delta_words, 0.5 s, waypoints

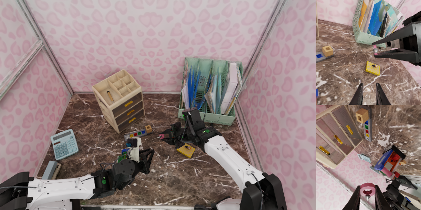R 17 702 391, -75 60 27, 20 60 -77, 25. L -42 714 321, 58 30 76, 79 -44 -43, 21. Camera 912, -1 77 63, 100 1 0

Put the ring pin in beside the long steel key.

R left 1 up 3 away 1 tipaway 0 close 15 L right 17 up 29 away 16 tipaway 2 ccw 12 tipright 12 open 1
